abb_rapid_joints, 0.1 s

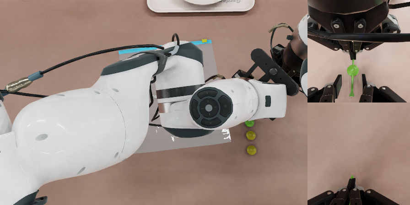R joints 20 10 11 -149 -4 159 86, 374 -293 48, 0 0 -100, -78 -62 0, 2. L joints -83 58 18 -87 11 180 -37, 340 -248 46, 41 -51 -76, -78 -63 0, 40. Camera -1 0 865, 35 3 -94, 3 -100 -2
T_ROB_R: MoveAbsJ [19.9,9.9,11.0,-149.1,-3.6,159.3,86.3], vmax, fine, tool0;
T_ROB_R: g_MoveTo 2.0;
T_ROB_L: MoveAbsJ [-82.6,57.9,18.5,-86.6,11.1,179.6,-36.9], vmax, fine, tool0;
T_ROB_L: g_MoveTo 39.7;

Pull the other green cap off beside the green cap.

T_ROB_R: MoveAbsJ [19.8,10.3,10.9,-149.1,-3.3,159.5,85.2], vmax, fine, tool0;
T_ROB_R: g_MoveTo 0.1;
T_ROB_L: MoveAbsJ [-81.4,60.0,17.6,-81.7,11.0,177.1,-36.1], vmax, fine, tool0;
T_ROB_L: g_MoveTo 39.4;
